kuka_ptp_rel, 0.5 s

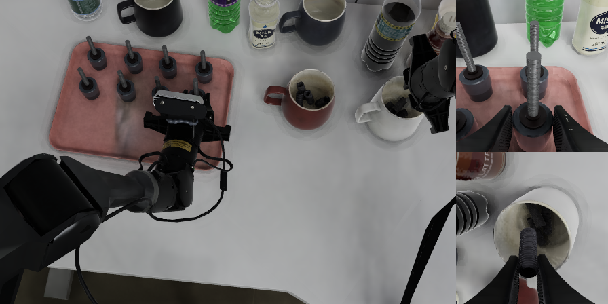R joints 3 111 -87 -1 54 75, 448 -272 138, 29 2 -96, -90 -32 -28, 13. L joints -42 125 -55 -51 -49 21, 435 79 51, 91 -5 -42, -6 -100 -1, 32. Camera 21 -26 950, 34 4 -94, 12 -99 0

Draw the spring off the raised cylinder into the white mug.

R: PTP_REL {A1 -0.03, A2 7.34, A3 1.24, A4 -0.15, A5 -8.58, A6 0.23}
R: GRIP(0.0)
L: PTP_REL {A1 -0.26, A2 2.28, A3 0.09, A4 1.35, A5 -2.29, A6 -2.35}
L: GRIP(50.4)
